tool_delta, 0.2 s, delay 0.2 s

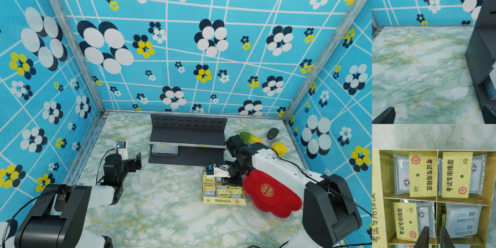R 186 727 326, -27 96 -1, 3 2 100, 11. L -244 715 448, 1 40 92, 100 -1 0, 93. Camera 797, 2 74 67, 100 -3 0

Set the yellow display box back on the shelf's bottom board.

R497504509500499502498 L500500500500500500500
